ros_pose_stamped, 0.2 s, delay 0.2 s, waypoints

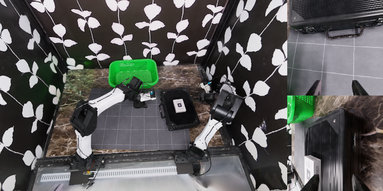R 352 -390 87, 35 71 -61, 4 -67 -74, 49. L 320 -54 117, 8 -54 -84, -100 -1 -9, 47. Camera -167 -14 979, 54 -3 -84, -6 -100 0
right_pose: {position: {x: 0.3523, y: -0.3905, z: 0.0875}, orientation: {x: -0.897, y: 0.053, z: -0.170, w: 0.405}}
right_gripper: {position: 0.0488}
left_pose: {position: {x: 0.3202, y: -0.0537, z: 0.1170}, orientation: {x: 0.673, y: -0.681, z: 0.231, w: 0.170}}
left_gripper: {position: 0.0471}

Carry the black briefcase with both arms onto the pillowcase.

right_pose: {position: {x: 0.3533, y: -0.3908, z: 0.0877}, orientation: {x: -0.897, y: 0.052, z: -0.169, w: 0.404}}
right_gripper: {position: 0.0498}
left_pose: {position: {x: 0.2972, y: -0.0842, z: 0.1147}, orientation: {x: 0.682, y: -0.664, z: 0.265, w: 0.154}}
left_gripper: {position: 0.0476}
